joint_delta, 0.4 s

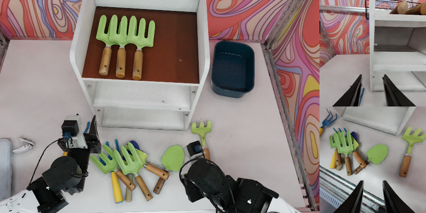R joints 56 43 33 -49 10 34, 141 -153 114, 43 33 -84, 36 -92 -18, 41. L joints -53 63 17 42 -49 -3, 280 142 208, 100 -6 -5, -7 -100 -1, 46. Camera -18 -29 867, 46 -5 -89, -2 -100 5

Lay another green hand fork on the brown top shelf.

R676570472647631606501 L500500500500500500501
